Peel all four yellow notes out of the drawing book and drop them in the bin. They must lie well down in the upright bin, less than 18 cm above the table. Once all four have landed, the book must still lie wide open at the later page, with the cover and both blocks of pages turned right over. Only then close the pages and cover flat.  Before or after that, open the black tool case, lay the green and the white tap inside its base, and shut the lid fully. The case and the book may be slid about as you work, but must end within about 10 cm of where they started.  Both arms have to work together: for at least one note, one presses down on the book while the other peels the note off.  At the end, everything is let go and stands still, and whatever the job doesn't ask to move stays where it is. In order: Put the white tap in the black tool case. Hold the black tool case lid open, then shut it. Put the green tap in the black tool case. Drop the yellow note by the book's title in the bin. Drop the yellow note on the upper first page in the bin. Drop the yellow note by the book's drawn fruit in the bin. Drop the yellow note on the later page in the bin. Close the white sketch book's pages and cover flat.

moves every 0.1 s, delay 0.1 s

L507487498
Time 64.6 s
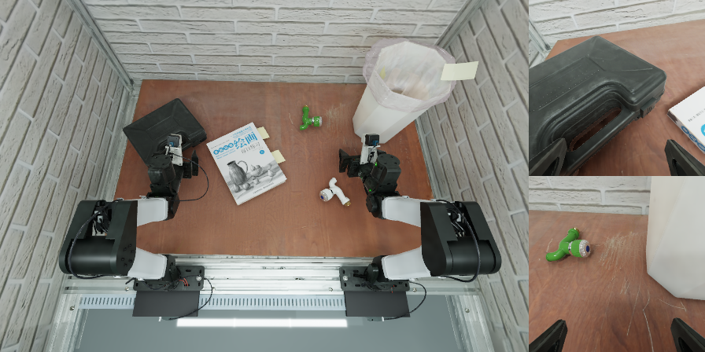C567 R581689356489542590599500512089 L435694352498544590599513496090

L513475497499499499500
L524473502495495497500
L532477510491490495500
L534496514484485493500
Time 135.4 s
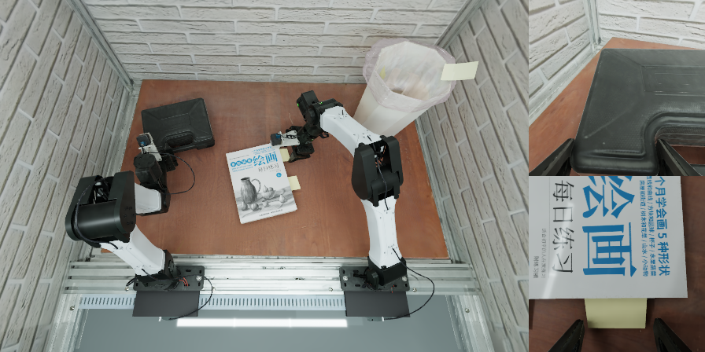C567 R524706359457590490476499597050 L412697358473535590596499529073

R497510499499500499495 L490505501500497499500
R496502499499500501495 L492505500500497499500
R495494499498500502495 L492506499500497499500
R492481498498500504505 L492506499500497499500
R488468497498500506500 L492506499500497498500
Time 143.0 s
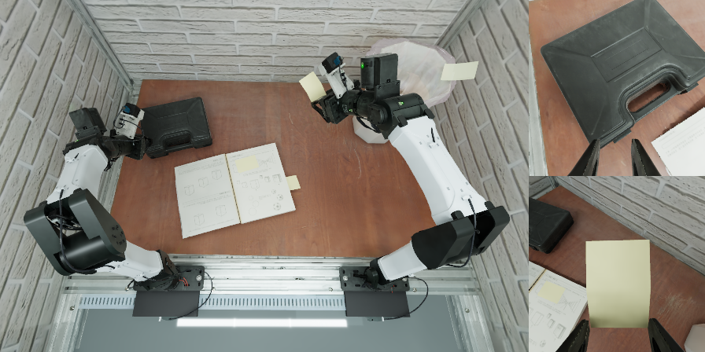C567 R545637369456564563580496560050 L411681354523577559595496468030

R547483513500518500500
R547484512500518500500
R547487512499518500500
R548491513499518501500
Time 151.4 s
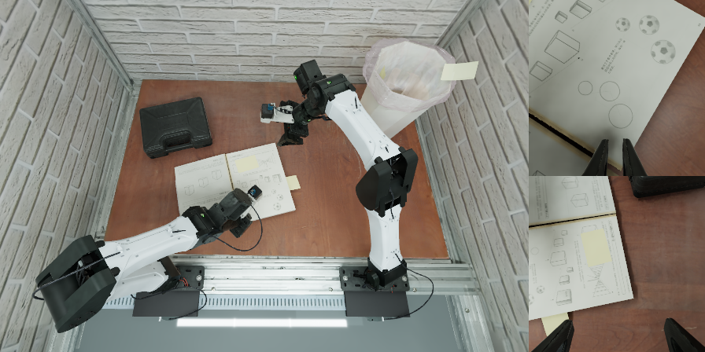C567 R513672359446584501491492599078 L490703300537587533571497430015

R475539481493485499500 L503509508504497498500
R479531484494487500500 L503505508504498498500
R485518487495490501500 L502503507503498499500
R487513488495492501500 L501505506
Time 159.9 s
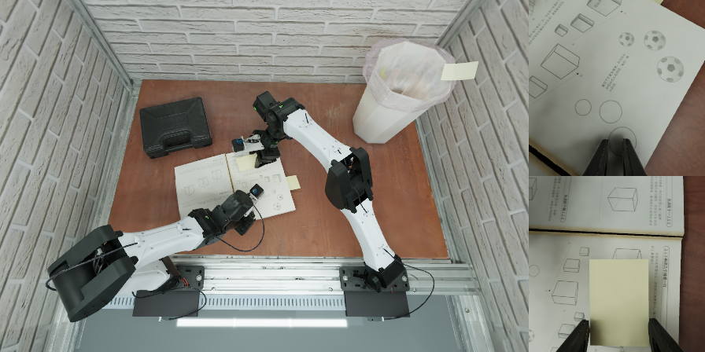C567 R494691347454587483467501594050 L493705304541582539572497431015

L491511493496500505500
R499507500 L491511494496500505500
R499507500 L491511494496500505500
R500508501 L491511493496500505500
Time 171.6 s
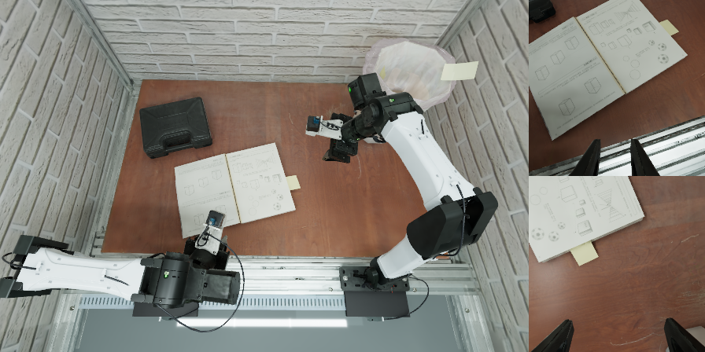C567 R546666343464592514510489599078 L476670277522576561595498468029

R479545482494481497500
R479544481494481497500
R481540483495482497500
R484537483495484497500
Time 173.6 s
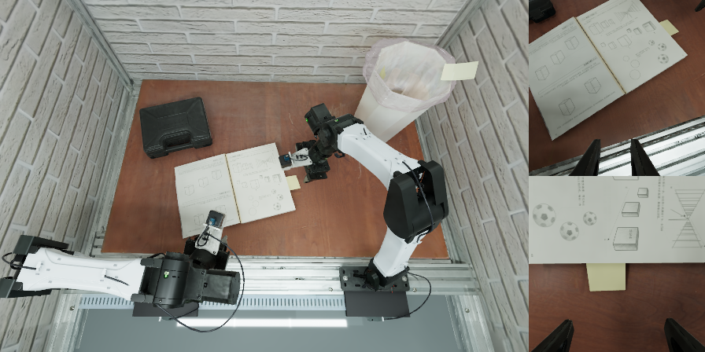C567 R534692337470595496473496596078 L476670277522576561595498468029

R501506488495498499500
R500504490496499500500
R500503492497499500500
R500501495
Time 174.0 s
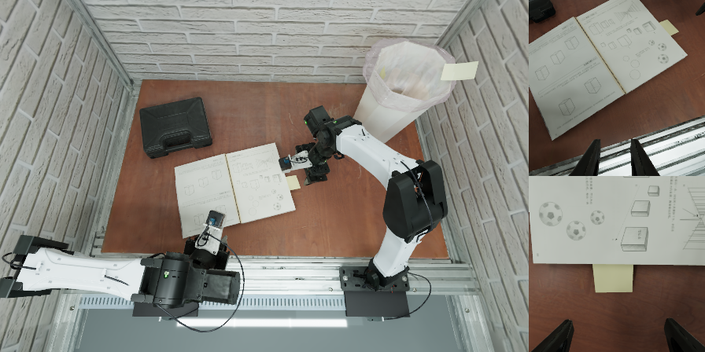C567 R534694334471596493472499596078 L476670277522576561595498468029

R499499497
R498498499
R498498500
hold
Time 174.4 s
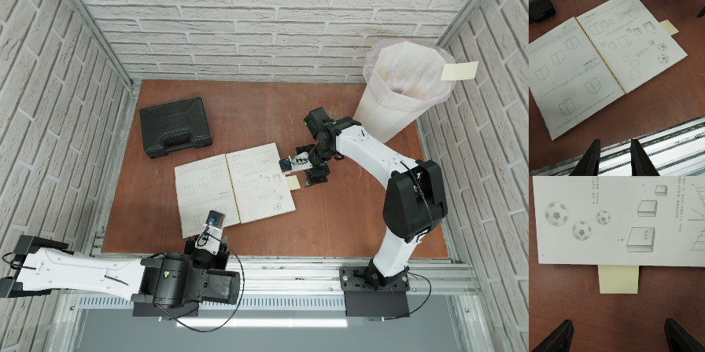C567 R534694333471595491471500596078 L476670277522576561595498468029

hold
hold
hold
R495512500500501500495
R491524499500501500495
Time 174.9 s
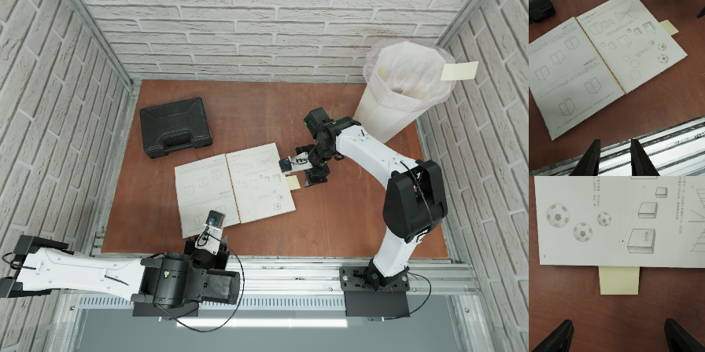C567 R534694333471595491471500596076 L476670277522576561595498468029

R490532499500501500494
R490535501
R491528505
R492523507503502502500
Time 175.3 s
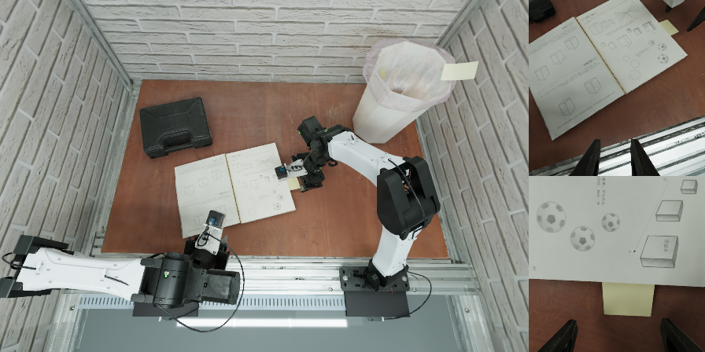C567 R531704331472595488470503595071 L476670277522576561595498468029

R493519507504502502500
R494518506503502501500
R495513506502502501500
R496508506
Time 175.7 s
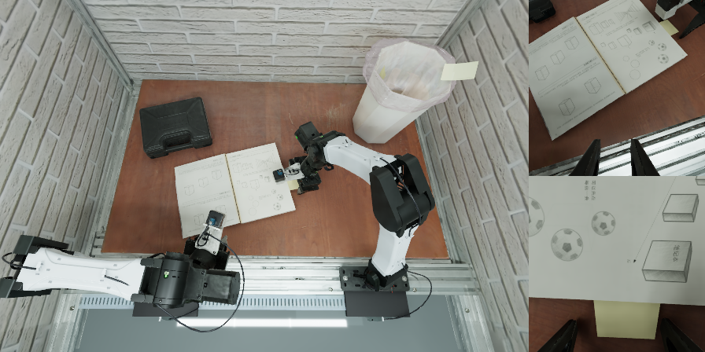C567 R530708331471595489470502595071 L476670277522576561595498468029

R498505505502501500474
R499505504502501500474
R499505503501501500486
R500505502501501500495
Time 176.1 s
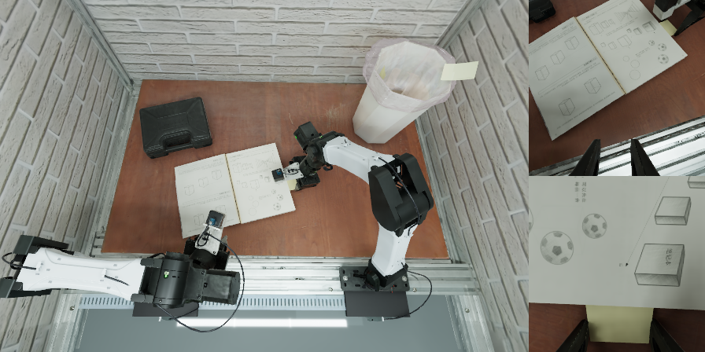C567 R529708332471595491470500595050 L476670277522576561595498468029

R500505502500501500495
R500505502500501500495
R500501501500501500505
R500498500
R498487500499501502500
R496476499499501503500
R491462499499502506500
R486449497498502508500
R479439495498503510500
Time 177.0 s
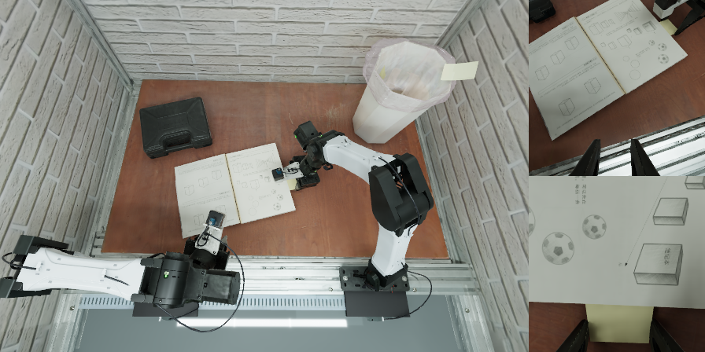C567 R529706332470595489472502596050 L476670277522576561595498468029

R474433493500504511500
R471434489500505511500
R469438486499507511500
R466444485499508511500
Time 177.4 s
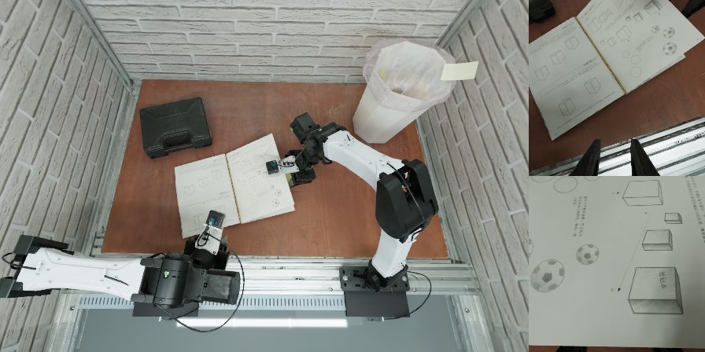C567 R520693330462592490475501597050 L476670277522576561595498468029

R464447485499509511500
R461451486500510511500
R458452488501510512500
R456456489502510512500
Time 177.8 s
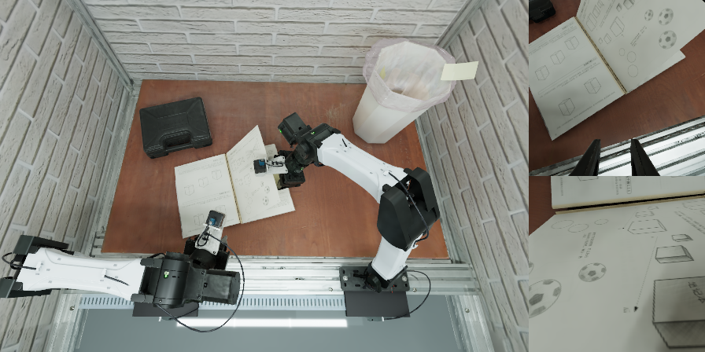C567 R510686324458590489483504598050 L476670277522576560595498468029

R454458491503510513500
R452462493503510514500
R450464495504510514500
R459465499505507514500
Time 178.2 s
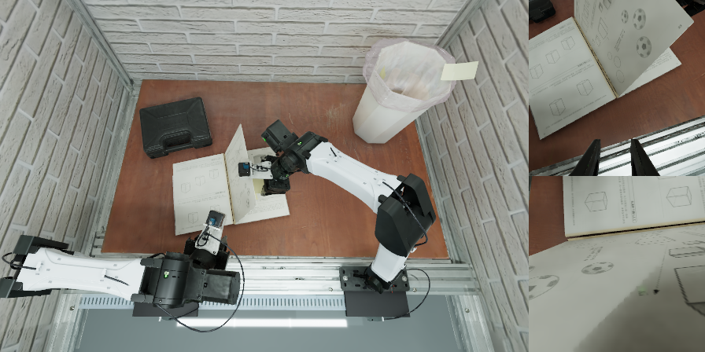C567 R498684319453588491491505599050 L476670277522576560595498468029

R461468501505506514500
R466473502505505512500
R467477502504504511500
R472479503504503510500
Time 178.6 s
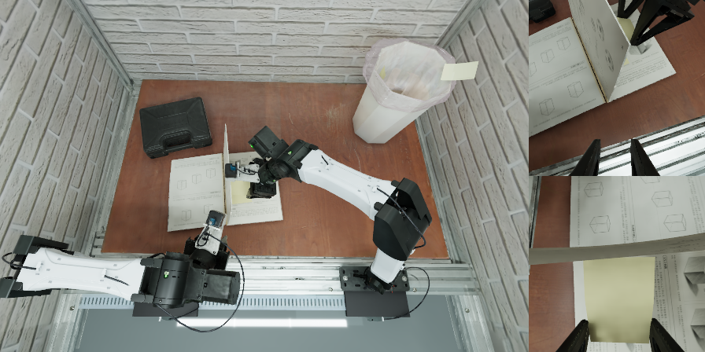C567 R489681316447584494495504600050 L476670277522576560595498468029

R474472505504503509500
R474463505504503508500
R478463506504502507500
R486470505504501506500
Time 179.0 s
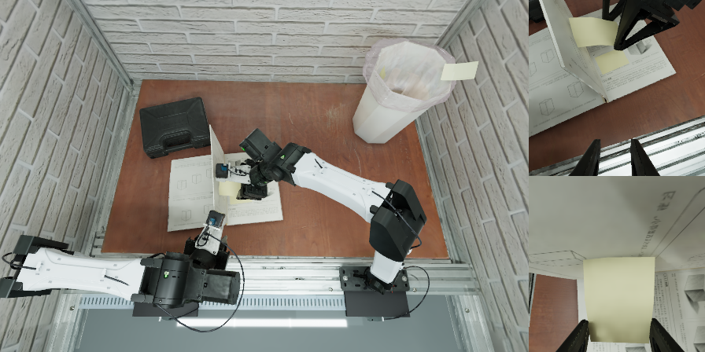C567 R482676316442581496496502600050 L476670277522576560595498468029

R497482505503501503500
R500488504
R500488504
R500487504
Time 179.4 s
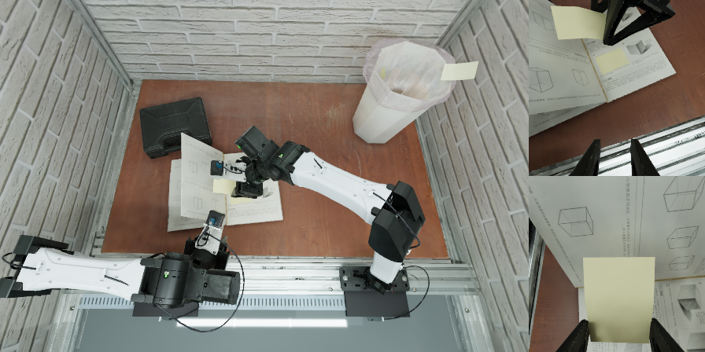C567 R481675316441581497497502600050 L476670277522576560595498468029

R500487505502501502500
R500487505502501502500
R499489504502501502500
R500492503
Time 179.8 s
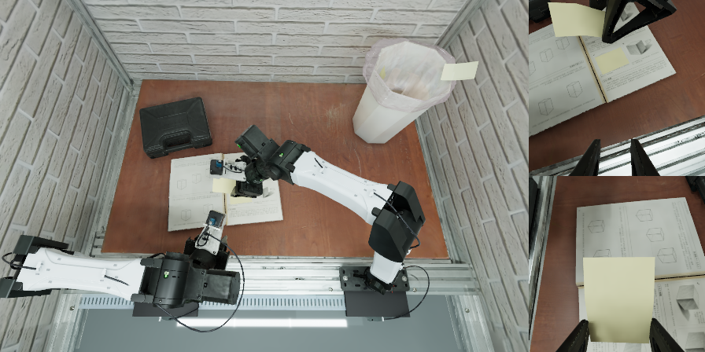C567 R480673316440580497497501600050 L476670277522576560595498468029

R501494502
R501494502
R500495500
R500495500
R500495500
R500496500
